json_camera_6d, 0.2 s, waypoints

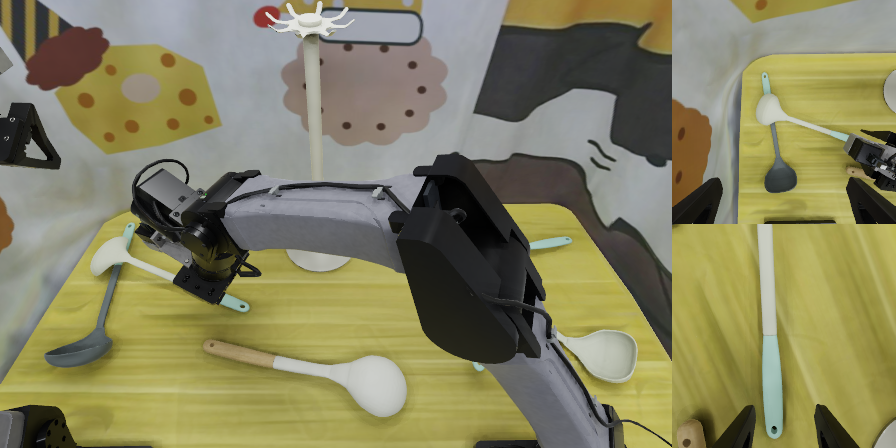R -201 88 567, -33 38 86, 39 -78 49, 44. L -381 -76 403, 1 27 96, 100 0 -1, 92. Camera 552, 0 -67 -75
{"right": {"position": [-0.201, 0.088, 0.567], "rotation": [-0.860, -0.497, -0.111, 0.387, -0.779, 0.492], "gripper": 0.044}, "left": {"position": [-0.381, -0.076, 0.403], "rotation": [0.004, -0.963, 0.271, 1.000, 0.001, -0.012], "gripper": 0.092}}

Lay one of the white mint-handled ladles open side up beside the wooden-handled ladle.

{"right": {"position": [-0.203, 0.098, 0.569], "rotation": [-0.876, -0.472, -0.103, 0.362, -0.782, 0.507], "gripper": 0.044}, "left": {"position": [-0.381, -0.076, 0.403], "rotation": [0.004, -0.963, 0.271, 1.000, 0.001, -0.012], "gripper": 0.092}}
